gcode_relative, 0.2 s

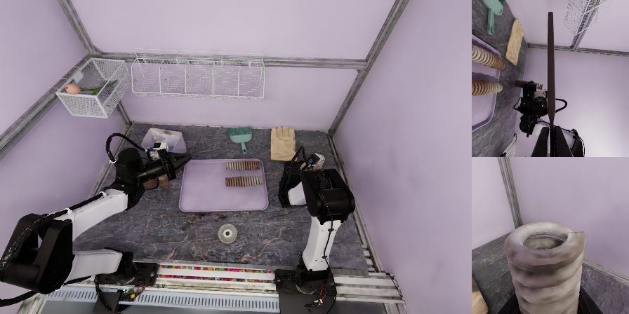R 419 -392 107, 62 -78 -11, -79 -62 -3, 47. L 338 122 242, 56 -83 -8, 11 -2 99, 5. Camera -107 -62 824, 62 1 -79, 4 -100 1

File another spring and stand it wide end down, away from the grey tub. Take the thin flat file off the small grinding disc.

T1 G91 G1 X-0.4 Y0.3 Z0.3 A0.0 B0.0 C-0.2 S1.3
T2 G91 G1 X0.7 Y0.5 Z-1.6 A0.3 B0.2 C0.4 S0.0
